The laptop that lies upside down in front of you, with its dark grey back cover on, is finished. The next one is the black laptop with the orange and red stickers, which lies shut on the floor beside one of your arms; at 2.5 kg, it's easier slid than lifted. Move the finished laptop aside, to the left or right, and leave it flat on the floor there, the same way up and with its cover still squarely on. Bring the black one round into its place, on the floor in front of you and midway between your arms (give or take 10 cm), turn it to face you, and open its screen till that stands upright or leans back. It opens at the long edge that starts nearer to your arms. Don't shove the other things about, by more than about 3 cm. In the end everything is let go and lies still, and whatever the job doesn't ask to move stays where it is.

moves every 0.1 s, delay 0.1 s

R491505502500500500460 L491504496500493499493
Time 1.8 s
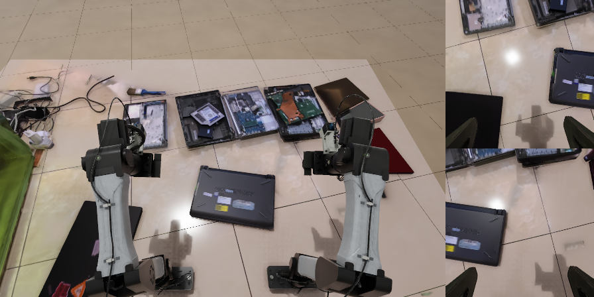C555 R578659344499588547600501501082 L441660340497588548600504499091

R482511504501501500460 L482508492499485499493
R475513505502502500460 L474510489500479498500
R476511502503504500460 L471506488502476499500
R478508501504506500460 L471504486503475499500
R479508502504507499478 L472505485502475499500
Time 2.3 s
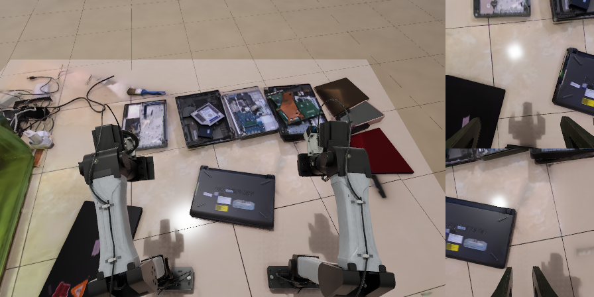C555 R567666346497589546600501506003 L434665336490590543598501521086

R479509503504507499500 L472506484502474499500
R479509503504507500500 L472507484502474499500
R480509503504507500500 L473506483503474499500
R480508503505507500500 L473506483503474499500
R480508504505507500500 L474506482503474499500
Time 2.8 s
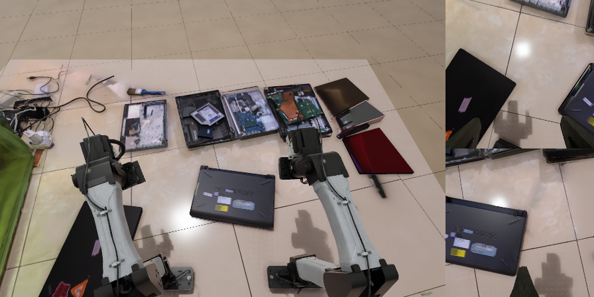C555 R555673347498588547600500505000 L424670329479590537586499551086

R481509504505507500500 L475507481503474499500
R481509505505507500500 L476507480503474499500
R480510505504507500500 L476507480503474500500
R480511506504507500500 L477507480503474500500
R479514508503507499500 L478507479503474500500
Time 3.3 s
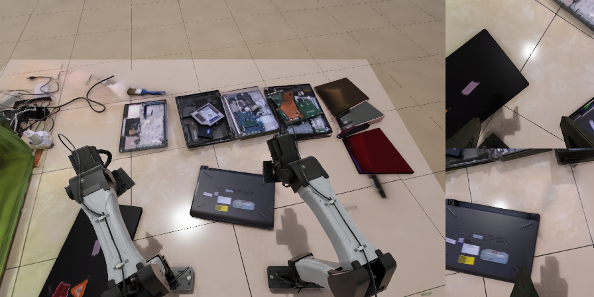C555 R543679349498586551600500504000 L414676321470591528563496578086

R479515508502507499500 L479507478504474500500
R479515508503507499500 L479507477504474500500
R479514508503507500500 L480507476504474500500
R479514508503507500500 L480507477503474501500
R479514508503506500500 L482508476503475501500
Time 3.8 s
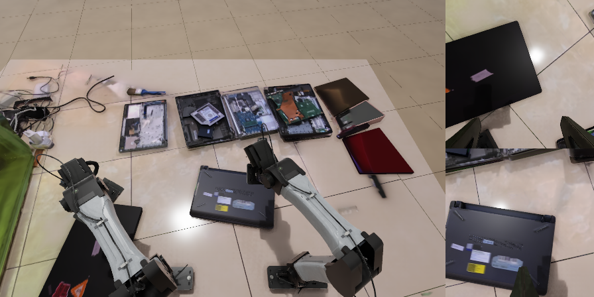C555 R532686351500585552600499502000 L408681312465592519534494594086

R479515508503506499500 L483508476503474501500
R478515508504506499500 L484508474504474501500
R478515508504506499500 L484507475504474502500
R479514508504506499500 L485508474504474502500
R479514508504506499500 L486508474503474502500
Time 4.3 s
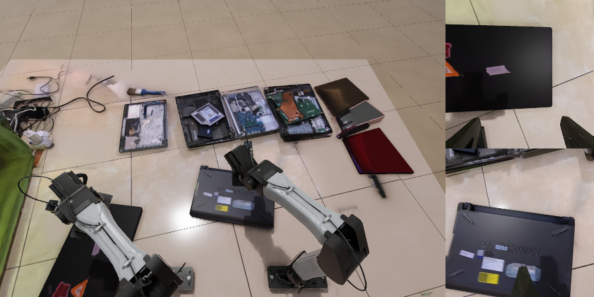C555 R520693352501584554600498500000 L403687302462592509502491600086

R478513509504506500500 L488509473503474502500
R477512510504505500500 L488509473503474502500
R475510511505505500500 L489509472504474503500
R473507512506505501500 L490508472503474503500
R471503513507505502500 L492509472503474503500
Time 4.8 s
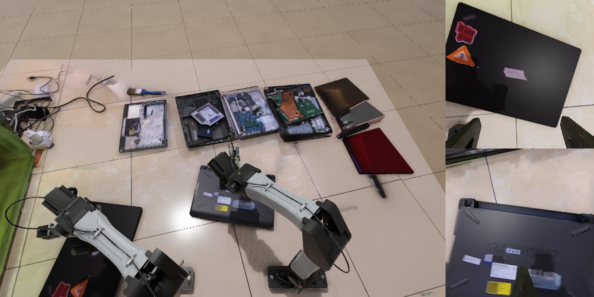C555 R512702353504584553600495499000 L400692293462592500473489596086

R471501514507505503500 L493509472503474503500
R471501515507505503500 L494510472503474503500
R471503515507505502500 L494509472503474503500
R471504514507505502500 L496510472503474504500
R470504514507505502500 L497510471502474504500
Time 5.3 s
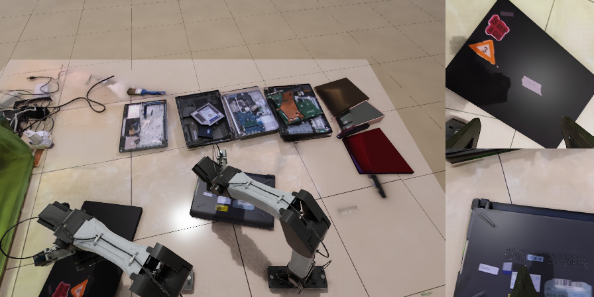C555 R501708355505583555600495497000 L398699283463593491444486582086

R470503514507505502500 L500510471502474504500
R469503514507505503500 L500510471502474504500
R469504514507504503500 L501511472502474505500
R469504514506504503500 L502511472502474505500
R470505514506504502500 L505512473501474504500
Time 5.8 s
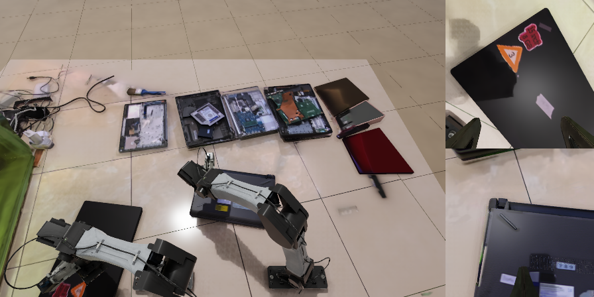C555 R489715357506582557600496496000 L400705273466592482421483559086

R469505514507505502500 L506512473501474504500
R470506513507504502500 L507513473501474505500
R470507512506504502500 L507513473501474505500
R473506512506504501500 L510515474500477505500
R476504511506504501500 L510516476500481505500
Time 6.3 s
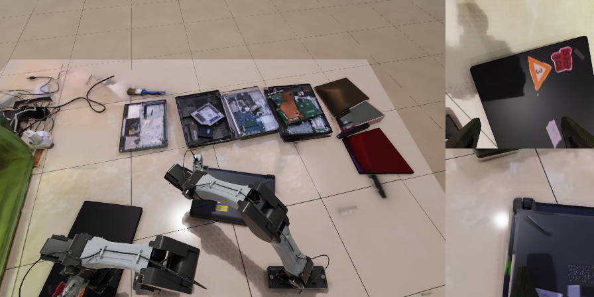C555 R477721360506580559600496495000 L404713264472592474407480531086

R480502510505504501500 L510514479499485504500
R487498508505504501500 L506507486499490503500
R488496508505504502500 L504505488499493503500
R489496508505503502500 L503505488499494503500
R488498508505503501500 L504506489499494502500
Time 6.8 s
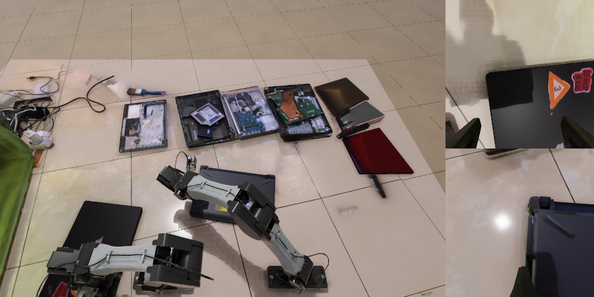C555 R472724361507579560600497493000 L407718259473592471404478518086

R489499507504503501500 L504505491499496502500
R490498506504503501500 L503504492499496502500
R491497506504503501500 L503504492499496502500
R491497507505502501500 L502504492499497502500
R491497507505502501500 L502504492499497502500
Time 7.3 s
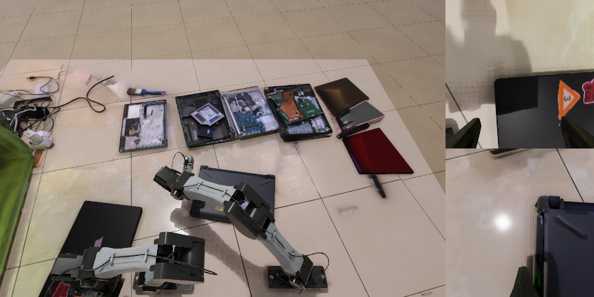C555 R470725361507579561600496493000 L409721257475592470403478513086

R493497506504502501500 L501501494499498502500
R493495506504502501500 L500499496
R494494506504502501500 L499498497
R495494506504502501500 L498498497
R496495505504502501500 L498498498
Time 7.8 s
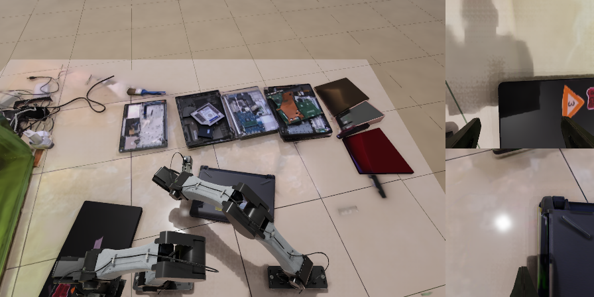C555 R469726362507579561600497493000 L410722256475592469403478511086

R496496505504502501500 L498498498
R497496504503502501500 L499498498
R498497503503502500500 L499499498
R499498502
hold
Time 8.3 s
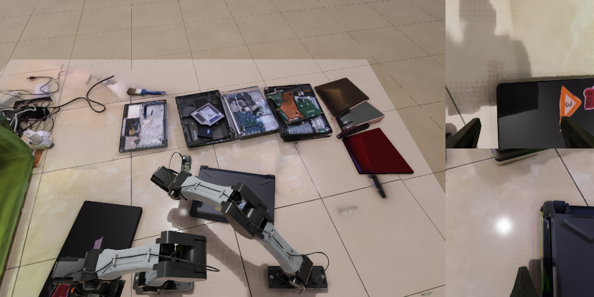C555 R468724363508577564600498491000 L409721255474591469404476511086

hold
hold
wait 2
R501507499 L499507499
R501514498 L497513499
R502520497 L498518499
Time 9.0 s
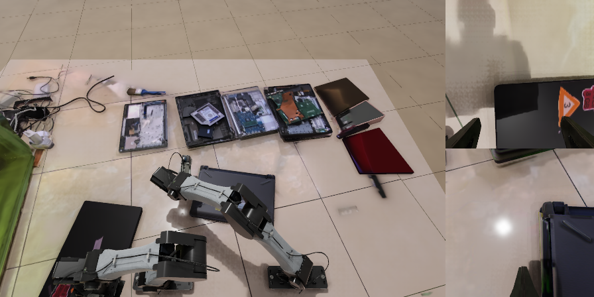C555 R467725364507576565600499490000 L408723255471590468404474511086

R506527495 L499520499
R508531493498499498500 L499520499
R508529493498499498500 L500518499
R507523493497499497500 L500514500
R506516494497500497500 L498508501
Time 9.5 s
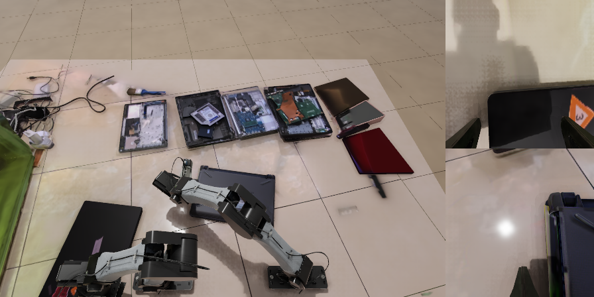C555 R468732363507576565600499490000 L407730255473591468404475511086

R505512495 L495503501500500500500
R504509495 L493501502
R503507496 L491499503
R503507496 L490498503501501501500
R503507496 L488495503
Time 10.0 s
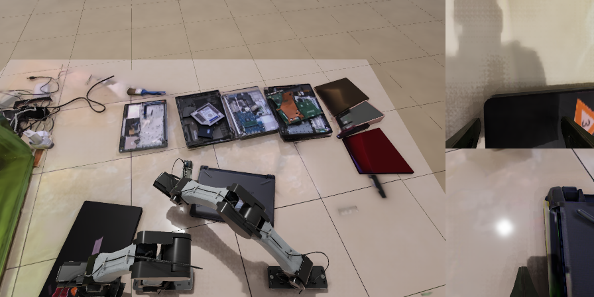C555 R468733363508576564599498490000 L406732254474591468403477511086

R503506496 L488494503
R503505496 L490494503
R503505497 L489493503
R502503498 L490492503
L490492503
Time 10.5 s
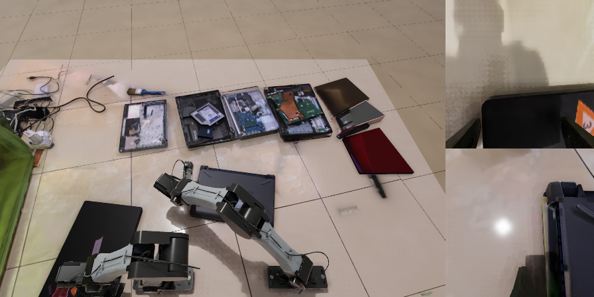C555 R469735362509577564599497490000 L405732254474591468403477511086

L491494503
L494496503
L495497503
L495497503
L495497503
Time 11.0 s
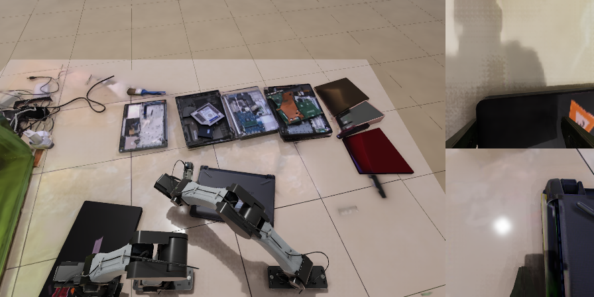C555 R469735361509577563599497490000 L404731254474591468404476511086

L495497503
L495497503
R499498501 L496497502
L496497501
L496497501
L496497501
L496497501
L496497501
L496497501
L496497501
L496497501
L496497501
L497498501
L497498501
L497498501
L488492502501500505500
L479487503501501508500
L472482504501501511500
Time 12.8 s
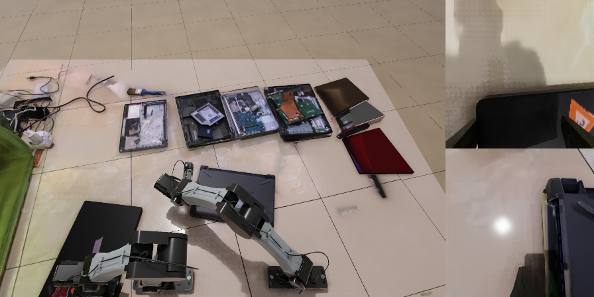C555 R469735361509577563599497490000 L404731254474591468403476512086

L466477505501502513500
L465478506502503513500
L468481507502504511500
L470487508502506508500
L471491509502507506500
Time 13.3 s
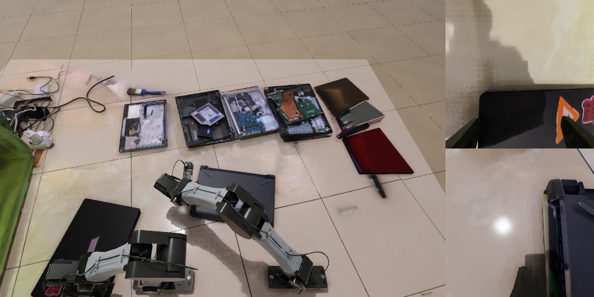C555 R469735362508577563599497490000 L397727254466588468406468512087

L466492511502510505500
L460492513503512506500
L456491516503514506500
L455491518504516506500
L466492517504513505500
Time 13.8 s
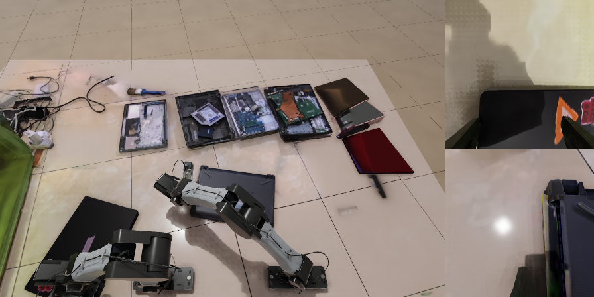C555 R469735362508577563599497490000 L383725256459587472409464522086

L476493516504510505500
L512515504500504492500
L548547489495499478500
L551549485493497477500
L562548480492498476500
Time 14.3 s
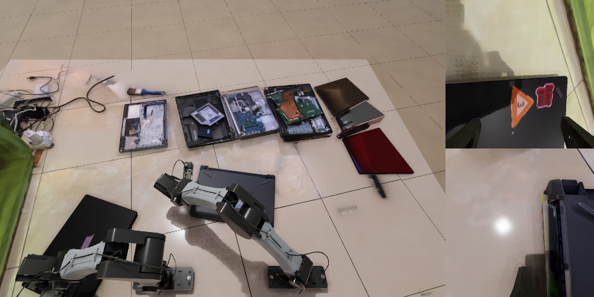C555 R469735362508577563599497490000 L375719261450584480414455526086

L558543480492498478500
L565538477491499479500
L551530466491506483500
L543529455492514484500
L533530454493521484500
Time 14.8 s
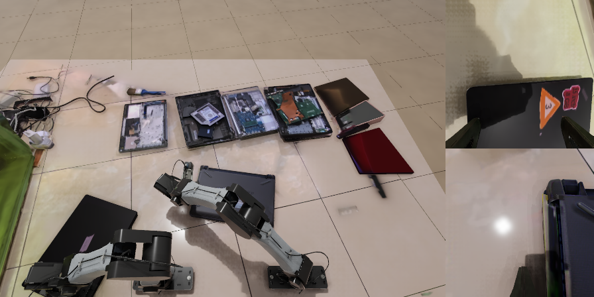C555 R469735362508577563599497490000 L384721250455586478413462531086

L529531462494527484500
L518532483495530484500
L505528500496531486500
L496525511497531488500
L495526514497528488500
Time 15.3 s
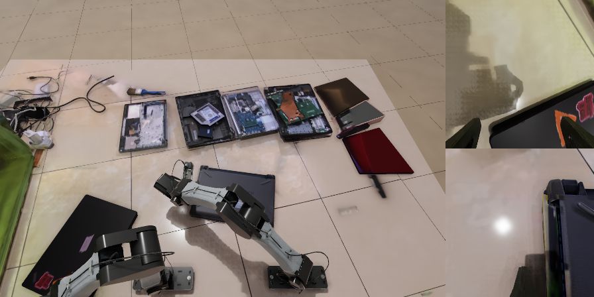C555 R469735362508577563599497490000 L380723243453587487425468558086

L496527515498526488500
L495527517498526489500
L497527516498526489500
L499529517497526489500
L501530517497526488500
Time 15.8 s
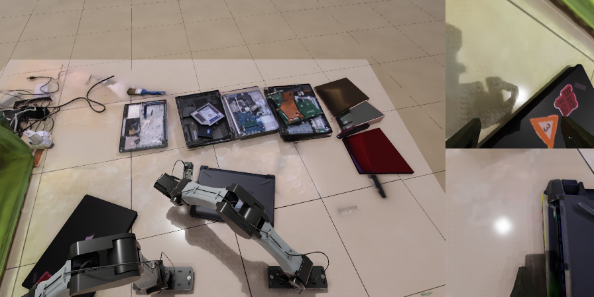C555 R469735362508577563599497490000 L366722248449586501448469580086

L504531517497526487500
L505531515497526488500
L504531515497526488500
L504531515497527488500
L504532515497527489500
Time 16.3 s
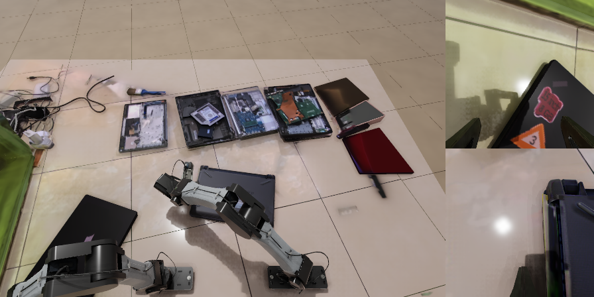C555 R469735362508577563599497490000 L356722253453587514475472593086

L504532515497527489500
L505533515497527489500
L512533510498519489500
L514532508498518490500
L515532507498517489500
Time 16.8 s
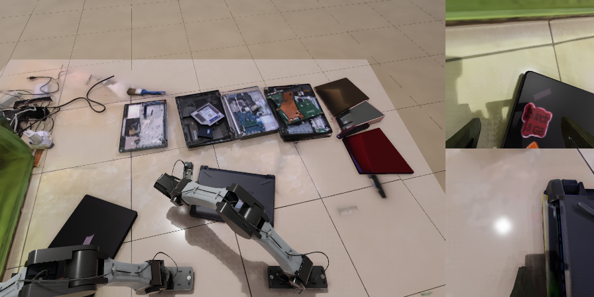C555 R469735362508577563599497490000 L348723258458587525502474597086

L512533508498517489500
L517534506498513488500
L520534505498511488500
L520533503498510488500
L519532503498510488500
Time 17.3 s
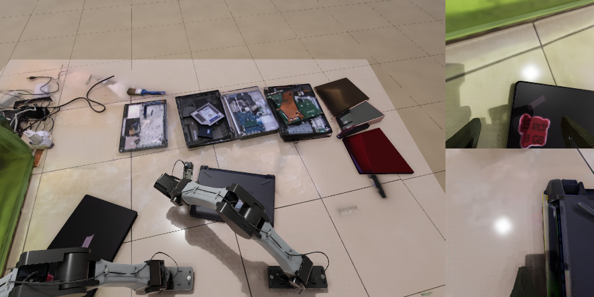C555 R469735362508577563599497490000 L343723261462587529518476595086

L519533503498510488500
L519534504499510488500
L520534504499509488500
L522534502499507488500
L525533500499504488500
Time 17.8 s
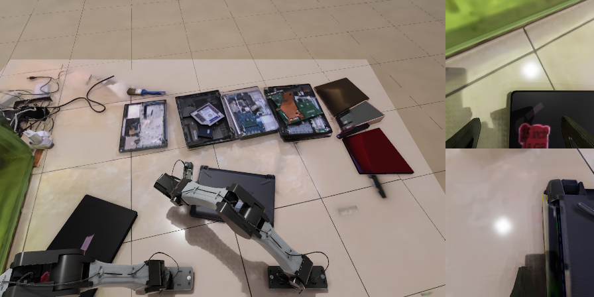C555 R469735362508577563599497490000 L340723262464588532527476593086

L526532499499503488500
L527533499499502487500
L527533498499502487500
L527533498499501487500
L523529498499501490500
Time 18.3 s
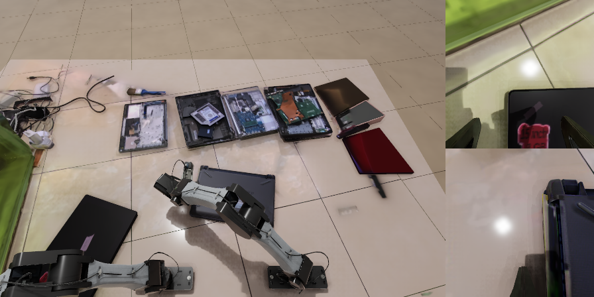C555 R469735362508577563599497490000 L342726263468589534528475593086

L520522497498500492500
L514514497498500494500
L507507497499499497500
L503503497
L502502498
